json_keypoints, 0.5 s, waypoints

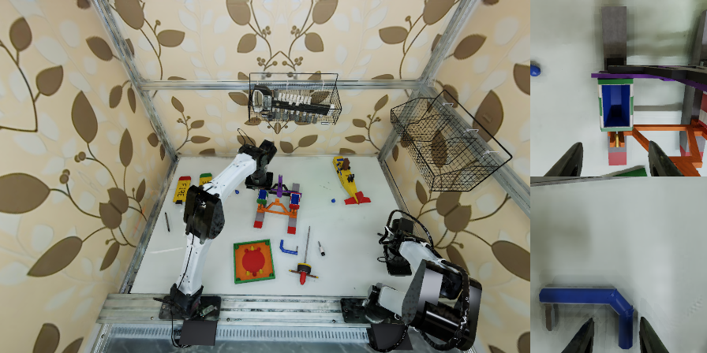R 140 -431 21, -2 -35 -94, -100 9 -1, 36. L 419 73 139, 18 -5 -98, -15 -99 3, 53. Camera -124 31 871, 64 3 -77, 2 -100 -2
{"right": {"points": [142.6, -388.7, 133.5, 167.6, -433.5, 21.5, 111.9, -428.3, 21.0]}, "left": {"points": [396.8, 79.4, 257.1, 413.4, 37.0, 140.3, 424.5, 108.9, 138.4]}}

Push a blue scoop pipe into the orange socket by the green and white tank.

{"right": {"points": [140.4, -387.5, 127.2, 161.8, -428.3, 12.8, 105.3, -423.4, 14.6]}, "left": {"points": [397.7, 79.8, 257.6, 414.2, 37.9, 140.7, 424.6, 108.9, 138.7]}}
